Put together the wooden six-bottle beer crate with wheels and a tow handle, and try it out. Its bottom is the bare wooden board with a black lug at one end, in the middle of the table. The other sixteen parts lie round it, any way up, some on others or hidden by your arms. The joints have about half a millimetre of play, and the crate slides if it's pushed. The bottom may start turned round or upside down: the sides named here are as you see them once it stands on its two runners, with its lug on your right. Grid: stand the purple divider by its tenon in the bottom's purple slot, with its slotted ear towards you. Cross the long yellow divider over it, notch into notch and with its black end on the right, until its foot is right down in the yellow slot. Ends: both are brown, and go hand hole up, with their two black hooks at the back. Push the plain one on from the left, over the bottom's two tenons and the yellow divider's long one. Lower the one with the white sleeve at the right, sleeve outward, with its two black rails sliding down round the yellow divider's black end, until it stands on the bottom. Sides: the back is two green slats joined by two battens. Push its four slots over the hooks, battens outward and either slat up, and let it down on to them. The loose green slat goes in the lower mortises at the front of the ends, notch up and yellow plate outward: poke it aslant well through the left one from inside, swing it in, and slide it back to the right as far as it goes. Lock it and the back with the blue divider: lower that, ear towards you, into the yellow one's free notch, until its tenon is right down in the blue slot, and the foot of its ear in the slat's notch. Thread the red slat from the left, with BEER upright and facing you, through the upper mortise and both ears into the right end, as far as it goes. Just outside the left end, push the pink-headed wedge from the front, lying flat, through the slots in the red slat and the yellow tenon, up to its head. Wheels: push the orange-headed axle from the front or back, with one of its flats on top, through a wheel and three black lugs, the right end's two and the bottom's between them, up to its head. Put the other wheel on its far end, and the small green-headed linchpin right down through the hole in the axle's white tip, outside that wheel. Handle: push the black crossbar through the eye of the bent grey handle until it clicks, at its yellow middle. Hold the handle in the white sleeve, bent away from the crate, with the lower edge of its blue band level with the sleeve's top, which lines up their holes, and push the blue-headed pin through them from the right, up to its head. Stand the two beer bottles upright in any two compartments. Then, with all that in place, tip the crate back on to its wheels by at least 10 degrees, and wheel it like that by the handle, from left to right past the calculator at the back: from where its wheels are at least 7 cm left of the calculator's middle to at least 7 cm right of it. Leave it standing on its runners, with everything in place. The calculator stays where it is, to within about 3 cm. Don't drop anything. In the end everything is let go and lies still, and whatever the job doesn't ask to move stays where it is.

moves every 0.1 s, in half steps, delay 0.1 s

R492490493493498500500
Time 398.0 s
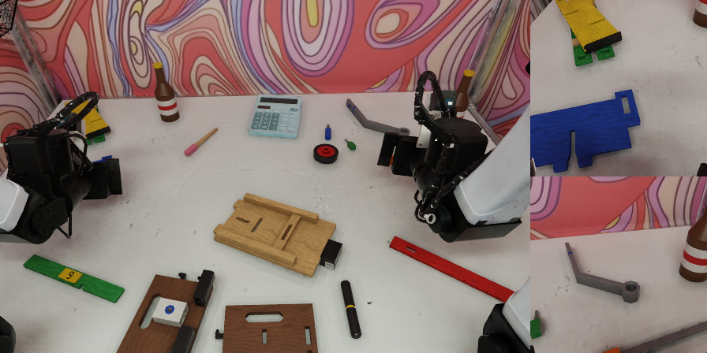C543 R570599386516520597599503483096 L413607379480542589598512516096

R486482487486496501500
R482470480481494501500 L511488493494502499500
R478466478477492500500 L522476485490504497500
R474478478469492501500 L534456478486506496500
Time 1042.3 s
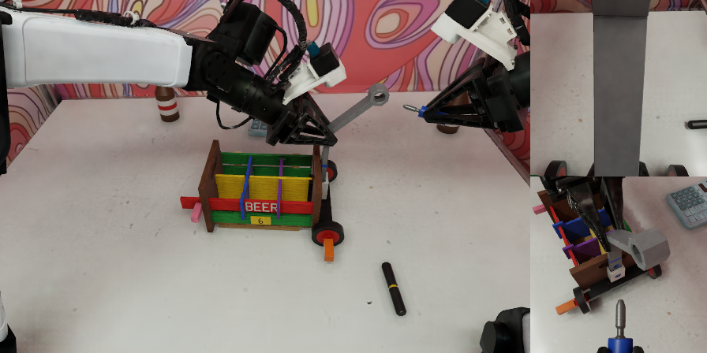C543 R552561346434563541553501585013 L525580362586550493492499400020

L501520498
L505524496
L505516496
L504516498
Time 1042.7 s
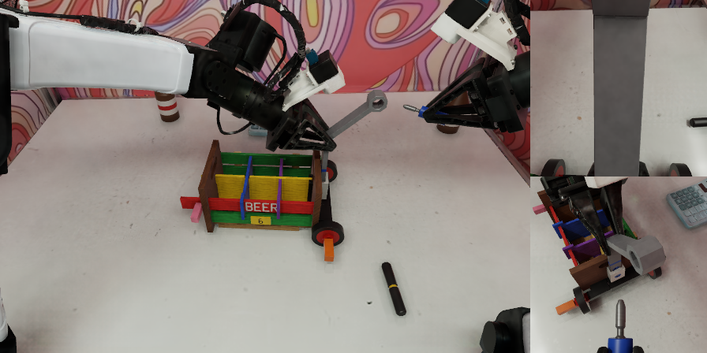C543 R552561346434563541553501585013 L525582361586550493492499400020

L504516498
L504516498
L505518496
L504518498499502502490
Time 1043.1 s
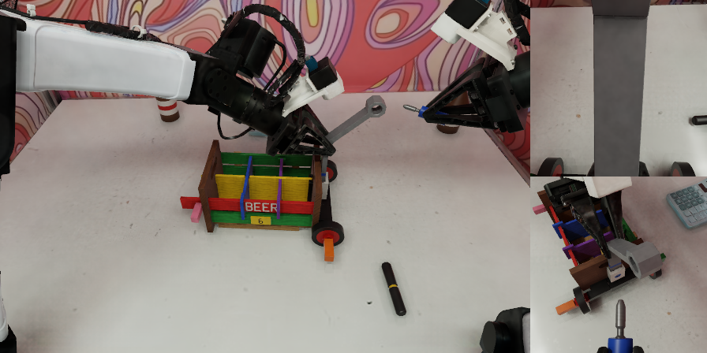C543 R552561346434563541553501585013 L525585361586550493492499400020

L504518498
L504512498
L503504495
L503500495
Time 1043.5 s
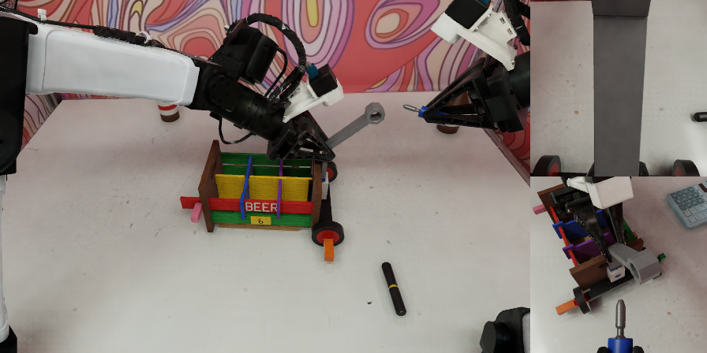C543 R552561346434563541553501585013 L525587362586551492492498400020

L503498495
L503498495
L503500495
L502500497
hold
R515510502496506500490
R529520503490514501490
R551538504484524500490
R563552507481530501490
R559552506481528501490
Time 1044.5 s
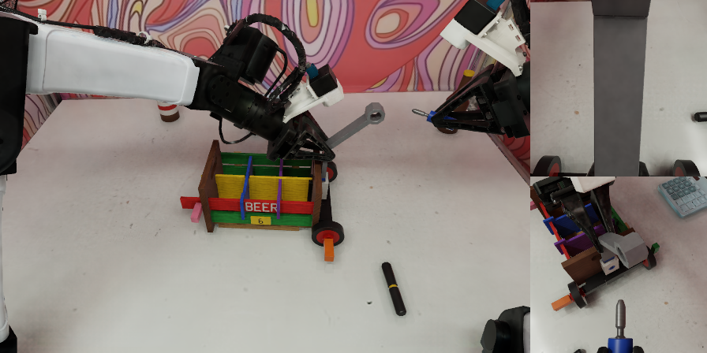C543 R556564347437565543560504580013 L525587362586551492492499400020

R558558508484524500490
R558562511487524499490
R567570511488524497490
R549548512493516496490
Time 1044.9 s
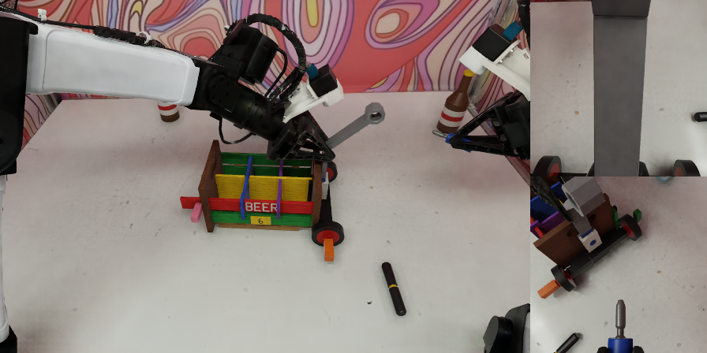C543 R565573346443568545570512570013 L525587362586551492492499400020

R542552515497512494490
R541560517502508489490
R548578517502508489490
R541558517503506490490
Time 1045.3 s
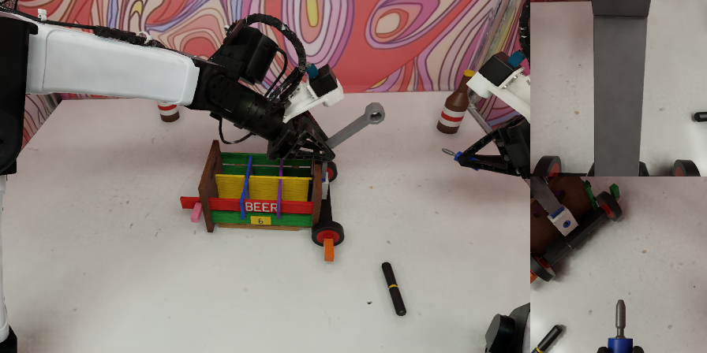C543 R571582347447570547575514564013 L525587362586551492492499400020

R529558526513496482490
R519564534522486478490
R513564533522486478490
R503558539526478476490
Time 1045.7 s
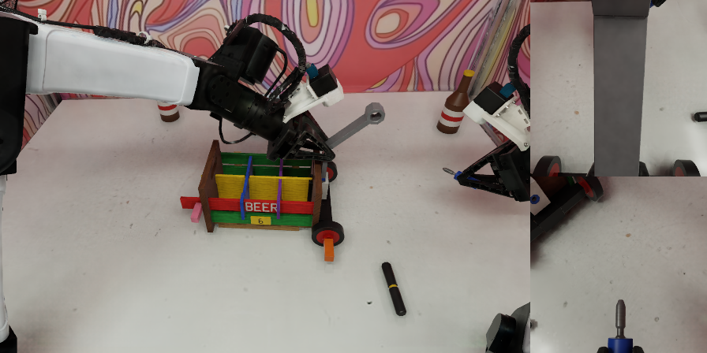C543 R574593349450572549576508565013 L525587362586551492492499400020

R492548546533472471490
R481542549538468471490
R475538548539466472490
R470526547541466473490
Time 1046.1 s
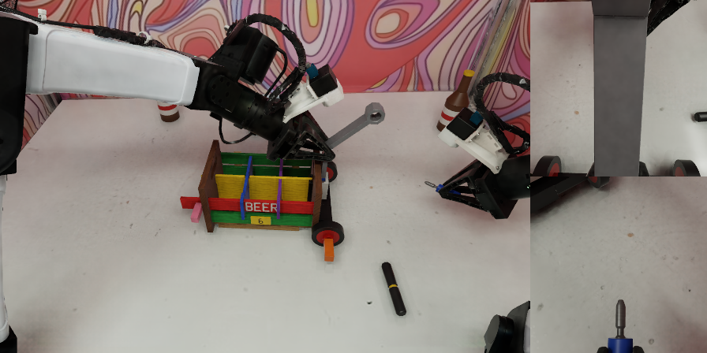C543 R571602352450571551567493574013 L525587362586551492492499400020

R466520547543464474490
R460514541544464477490
R456512539544464477490
R450506534544464480490
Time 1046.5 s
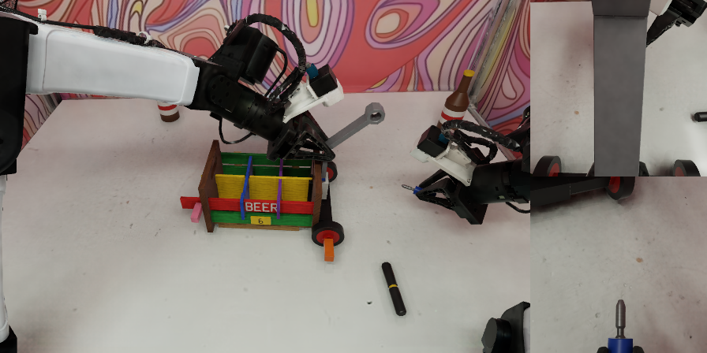C543 R564607356448567553550474582013 L525587362586551492492499400020

R446500533543464481490
R443496530545464482490
R441492526544464484490
R438490519545464487490
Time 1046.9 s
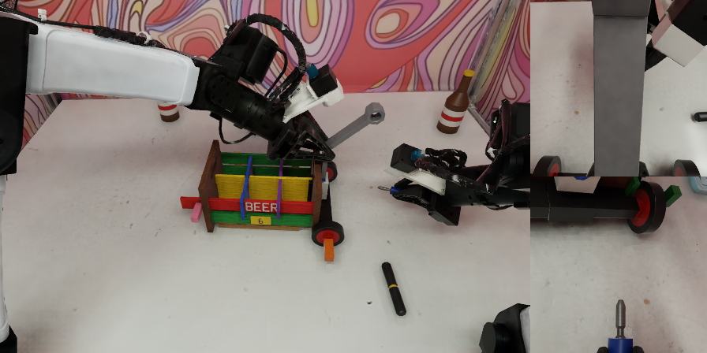C543 R554609358443562555532455584013 L525587362586551492492499400020

R437488517544464488490
R456488516535474492490
R460484514531476495490
R463482511528480496490
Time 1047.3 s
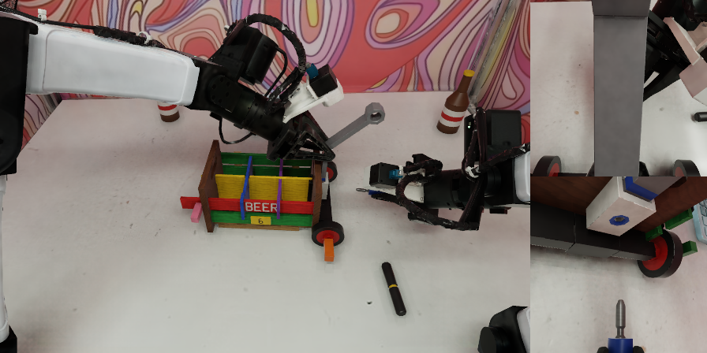C543 R546609359438556555516441579013 L525587362586551492492499400020

R459486506525478496490
R470490503520484498490
R475492506514488499490
R475496506511492502490
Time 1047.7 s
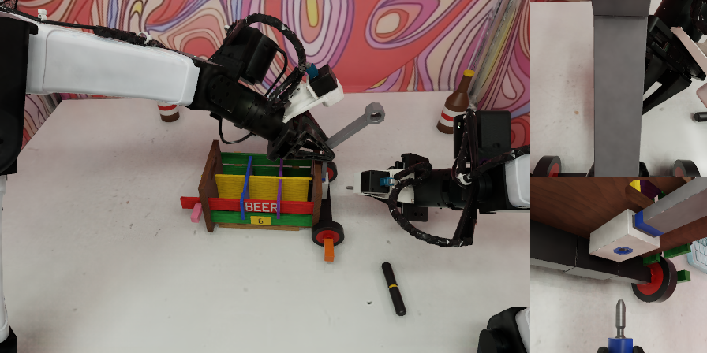C543 R542607360435553555508433574013 L525587362586551492492499400020

R474498508509494501490
R475500506506496501490
R479500509
R482500511
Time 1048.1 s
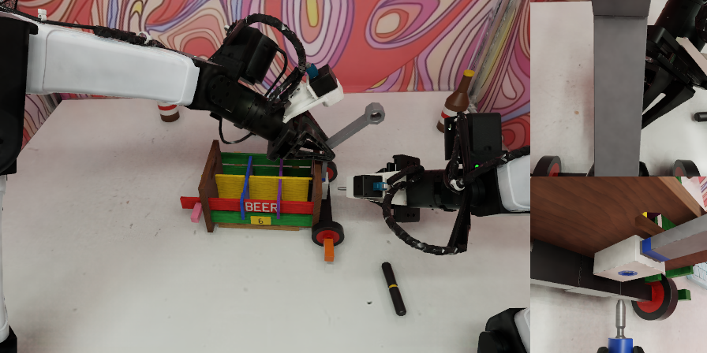C543 R538607359432551553505431572013 L525587362586551492492499400020

R489502510
R496502511
R500502512
R499502509
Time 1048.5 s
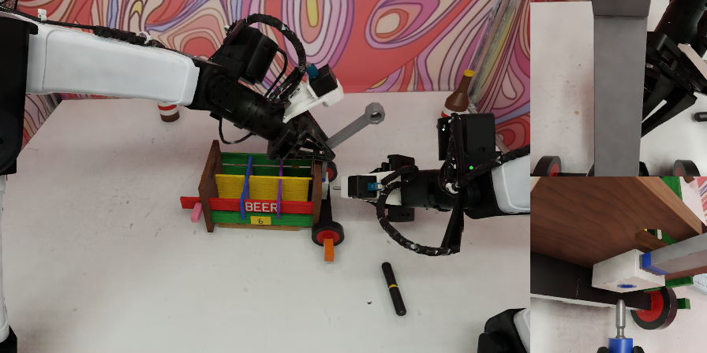C543 R536607360432550554505430572013 L525587362586551492492499400020

R499502509
R499502509
R499502506
R500500504
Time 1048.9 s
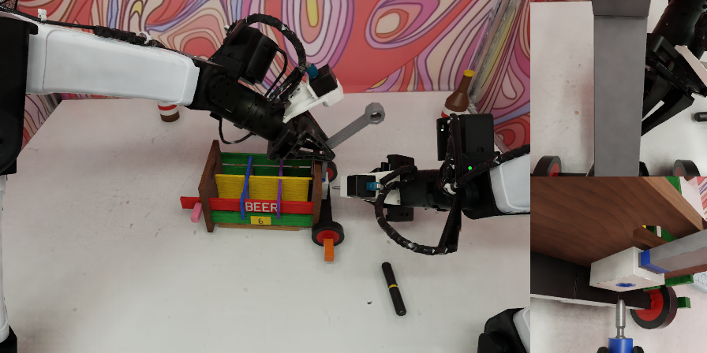C543 R536608360433550554506430572013 L525587362586551492492499400020

hold
hold
hold
hold
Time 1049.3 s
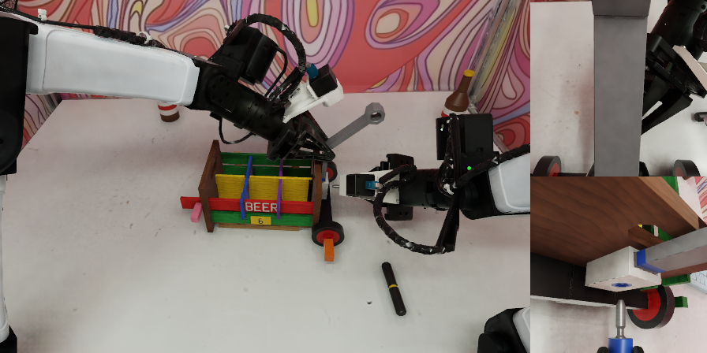C543 R536607361433550555506430571013 L525587362586551492492499400020

hold
hold
L501502498
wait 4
R493500500
R487500502
R485498503
R488496505
R492496507
R492496507
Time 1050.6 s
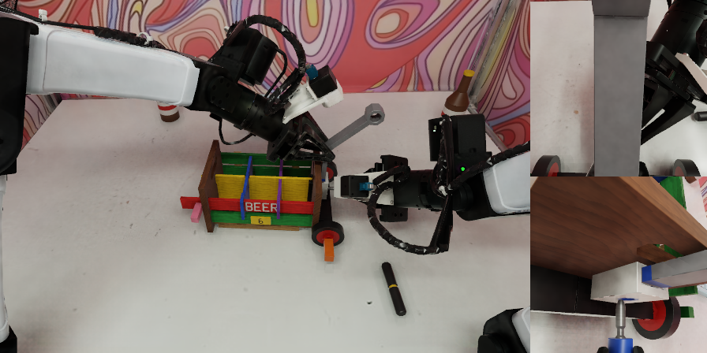C543 R534608360433551554505431572013 L525587362586551492492499400020

R489494507
R485494505
R482492503
R483490502505496503490
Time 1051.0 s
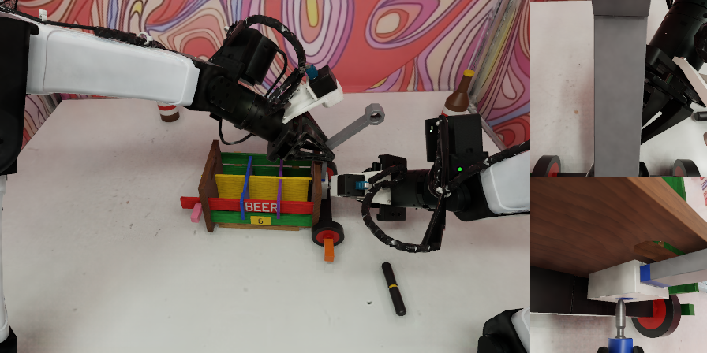C543 R534608361435552555506431572013 L525587362586551492492499400020

R483490502504494505490
R484488500504494505490
R482488499504494505490
R483488497504492505490
